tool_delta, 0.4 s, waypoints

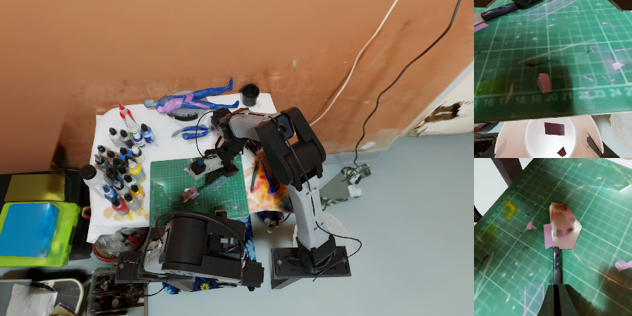R -69 829 364, -50 75 -43, -64 2 77, 6. L -34 888 230, -9 59 80, 100 5 7, 67. Camera 847, 2 88 47, 100 -2 0

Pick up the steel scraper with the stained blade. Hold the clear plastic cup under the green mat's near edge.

R492492497501499485496 L502504498497503498498
